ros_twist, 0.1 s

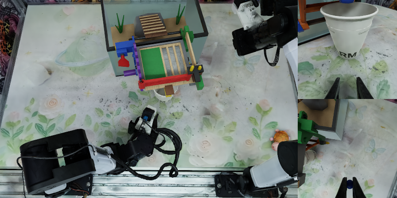R 381 -239 264, 40 13 -91, 33 -94 1, 11. L 232 5 38, 85 -38 -37, -41 -91 0, 28. Camera -1 3 844, 34 2 -94, 1 -100 -2

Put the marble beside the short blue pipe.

right_twist: {linear: {x: -0.054, y: 0.167, z: 0.092}, angular: {x: 0.02, y: -0.17, z: 0.58}}
right_gripper: {position: 0.007}
left_twist: {linear: {x: 0.000, y: 0.000, z: 0.000}, angular: {x: 0.00, y: 0.00, z: 0.00}}
left_gripper: {position: 0.028}
